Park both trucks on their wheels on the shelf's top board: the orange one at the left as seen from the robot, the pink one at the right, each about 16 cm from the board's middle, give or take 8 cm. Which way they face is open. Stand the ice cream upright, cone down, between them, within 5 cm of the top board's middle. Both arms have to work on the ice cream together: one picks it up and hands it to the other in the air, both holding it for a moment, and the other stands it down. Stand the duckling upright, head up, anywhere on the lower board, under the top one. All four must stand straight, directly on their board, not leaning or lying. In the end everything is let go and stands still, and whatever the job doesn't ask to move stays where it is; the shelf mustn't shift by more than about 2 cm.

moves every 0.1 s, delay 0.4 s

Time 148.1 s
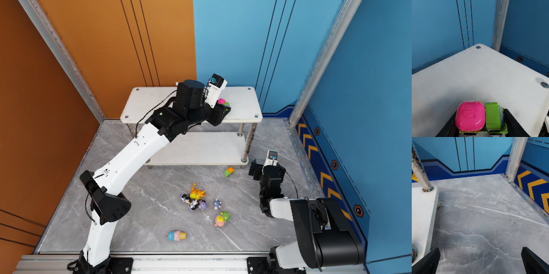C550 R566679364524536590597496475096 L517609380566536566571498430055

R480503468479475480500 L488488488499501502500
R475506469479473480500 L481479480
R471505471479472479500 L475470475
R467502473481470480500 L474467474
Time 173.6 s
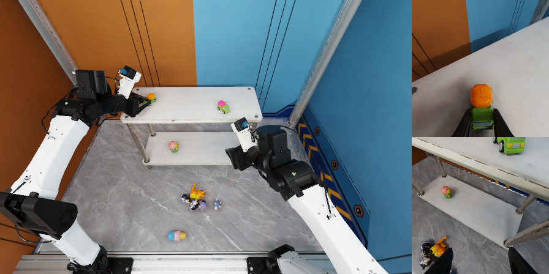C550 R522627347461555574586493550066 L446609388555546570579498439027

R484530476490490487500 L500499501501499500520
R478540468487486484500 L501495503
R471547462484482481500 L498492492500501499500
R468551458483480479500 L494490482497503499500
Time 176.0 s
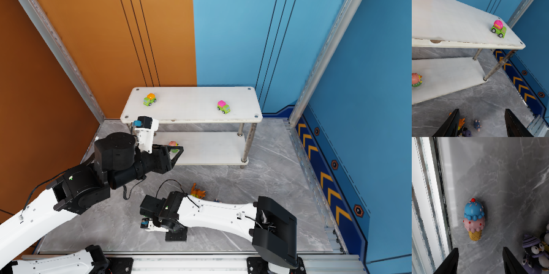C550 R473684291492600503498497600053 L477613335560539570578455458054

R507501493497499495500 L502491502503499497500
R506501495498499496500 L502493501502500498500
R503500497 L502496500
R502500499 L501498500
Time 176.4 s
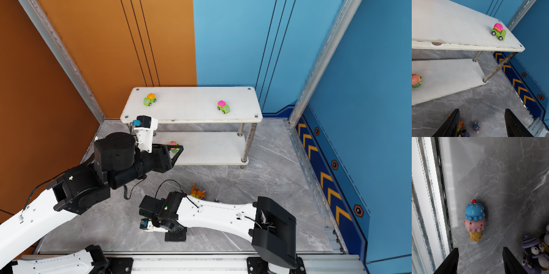C550 R473683291492600503498497600053 L477612336560537571578453458054

hold
hold
hold
R495511503501500504500
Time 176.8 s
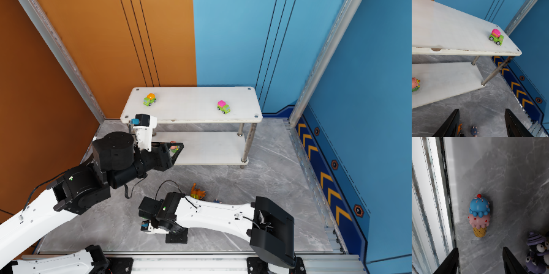C550 R475684289496600501497499600053 L478610336561535572577453458054

R490522505502500507500
R496536503501500505500
R502542502500500502500
R504537501500501499500
R505530500500501498500
R502517501500501500489
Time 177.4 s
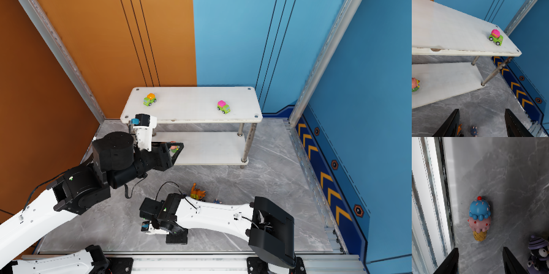C550 R474688289494600501497499600053 L478610336561535572577453458054

R502510502500501501489
R502506502500501501494
R503505501
R504506501
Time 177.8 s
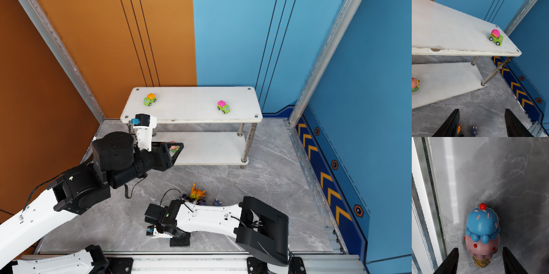C550 R476697289497600500496500600048 L478610336561535572577453458054

R505505501
R504504500500501499490
R502502500500500500490
R500500501501500500495
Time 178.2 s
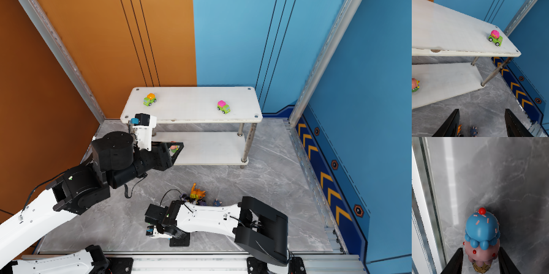C550 R475698289496600500496500600042 L478610336561534572577453458054

hold
hold
hold
R500500501500500500482
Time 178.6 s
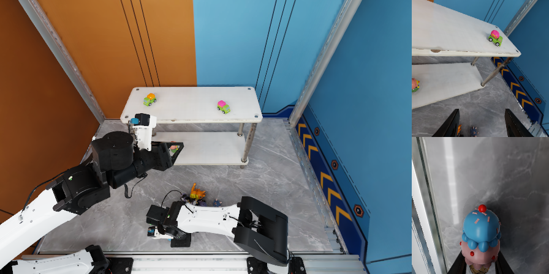C550 R476699289496600500496500600033 L478610336561534572577453458054

R500499501500501500482
R500499501501500500485
R500500501500500500489
R500500501500500500490
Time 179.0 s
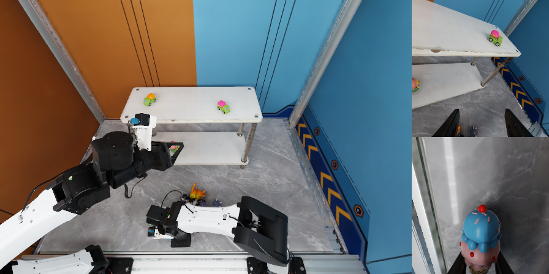C550 R476699289496600500496500600030 L478610336561535572577453458054

R500499501500500500490
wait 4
R505489498499500498490
R511478495497499496490
R500461505496501508490
R486445517495502521490
R490438534494507531490
R497439544494510536490
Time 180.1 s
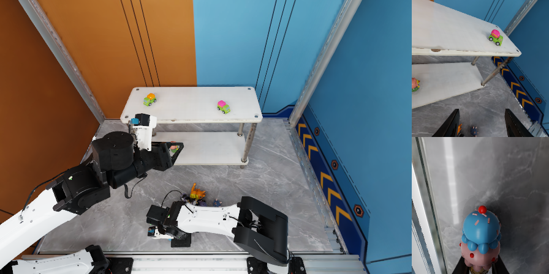C550 R477698288499600499496501600025 L478610336561535572577453458054

R507446545495511536490
R513453541495511535490
R510451535494510536490
R507444534494510537490
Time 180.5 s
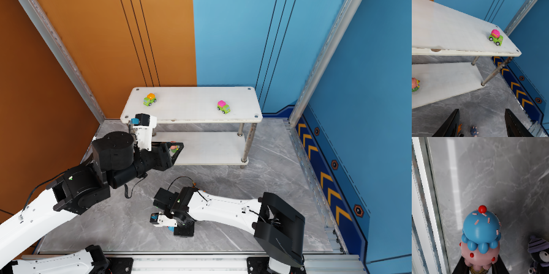C550 R478683299478597496506505600025 L478610336561535572577453458054

R502433536495510538490
R500425537496510537490
R496419538499509535490
R492410540502508534490
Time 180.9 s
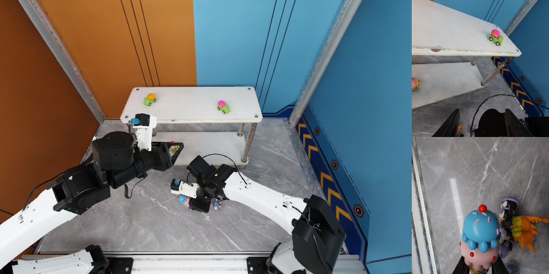C550 R486671315449586499523515596025 L478610336561535572577453458054

R488409534507506531490
R487414528509504527490
R486428517510502521490
R487435512511501518490
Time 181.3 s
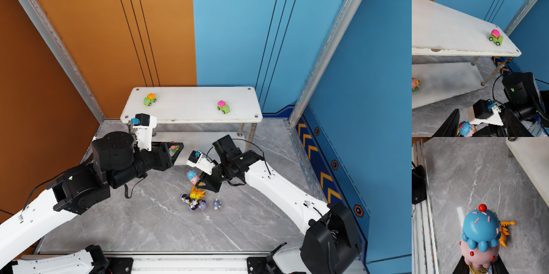C550 R489653330427569507532526591025 L478610336561535572577453458054

R488447506510499514490
R490454502509499512490
R492462499508498510490
R494468498507498508490
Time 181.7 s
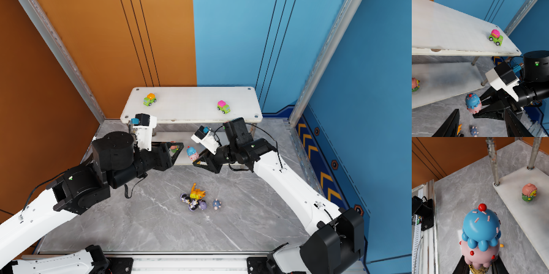C550 R487636339417554516533525591025 L478610336561535572577453458054

R495471496507498507490
R495471496507498507490
R495472496507498507490
R495472497507498507490
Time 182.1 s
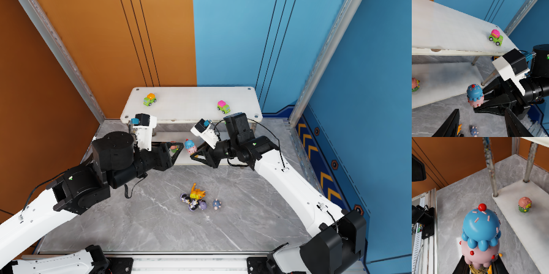C550 R486631340415550518533525591025 L478610336561535572577453458054

R496475497506498506490
R497482498504498504490
R498492499502499502490
hold
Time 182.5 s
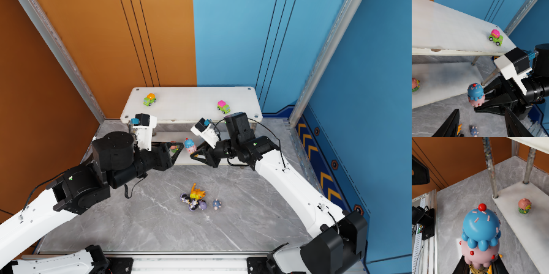C550 R485628340414548519533523592025 L478610336561535572577453458054

R499505500
R500505500
R500505500
R500505500
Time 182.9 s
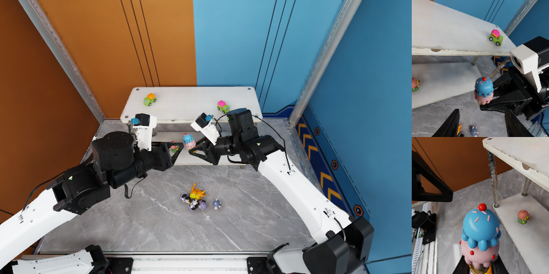C550 R485623340412543520531520593025 L478610336561535572577453458054

R500505500
R500505500
R500505500
R500505500
R500505500
R500505500
R500505500
R500504500
R500502500
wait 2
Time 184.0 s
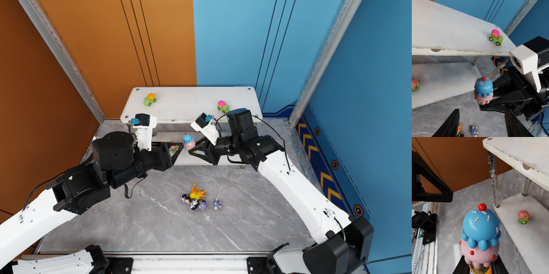C550 R485623339412543519530521593025 L478610336561535572577453458054

L509498508502501498500
L517496517503502497500
L523501524503501497500
L524503526503501498500
L516501521502500498500
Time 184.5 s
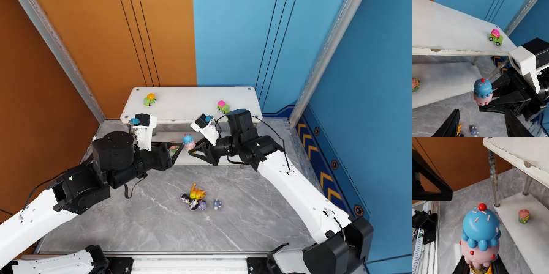C550 R485623339412543519530521593025 L478610336560535571577453458054

L511497517502500498500
L505491510503500497490
L502489506504500496490
L501490503503500497494
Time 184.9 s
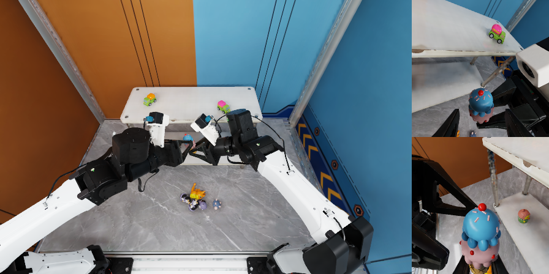C550 R485624339412543519531521593025 L486616343561538570578454457054

L500492503503500497500
L500493503502499498500
L500493503502499498500
L499495502502499498490
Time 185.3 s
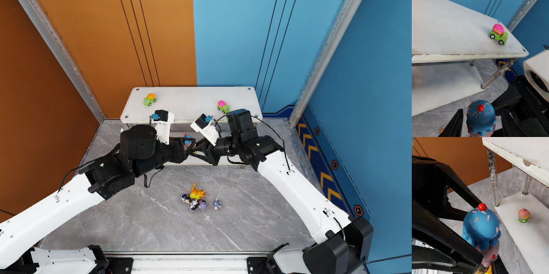C550 R485624339412544519531521593025 L487615345561537570577453457045

L499496502501500498490
L499497501501500499494
L501498499
hold
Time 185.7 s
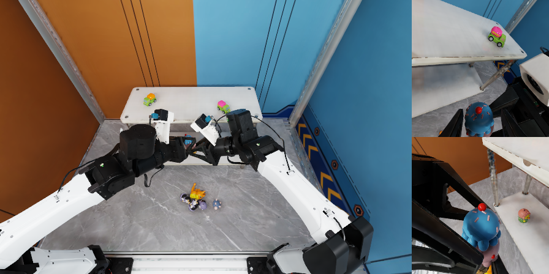C550 R485624339412544519531521593025 L487614345562535570577453456041

hold
L501500499500500500481
L501500499500500500481
L501499499500501499489
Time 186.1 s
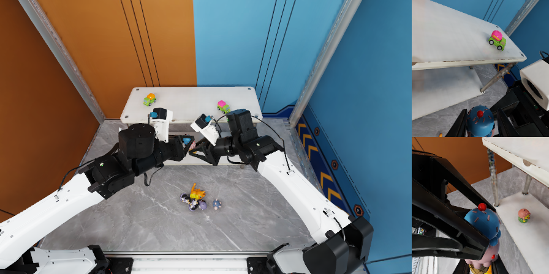C550 R485624339412544519531521593025 L487614346561534571577453457036

L501499499500500499491
L501499499500500499492
L501499499500500499493
hold
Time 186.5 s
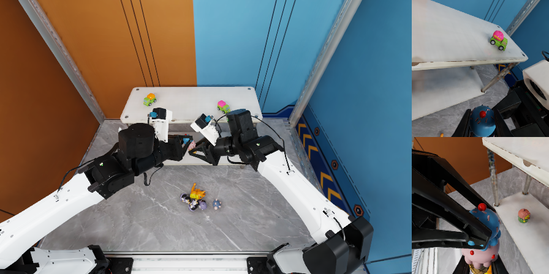C550 R485624339412543519531521593025 L486614346561535572577453457025

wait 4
R500500501500500500525
R500500501500500500525
R500500500500500500517
L498504500
L497505500
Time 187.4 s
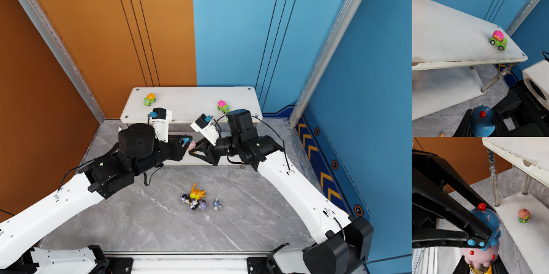C550 R485624339412543519531521593031 L486614346561534572577453457025

L497505500
L497505500
L497505500
R510499491498497499500 L496506502499503509490
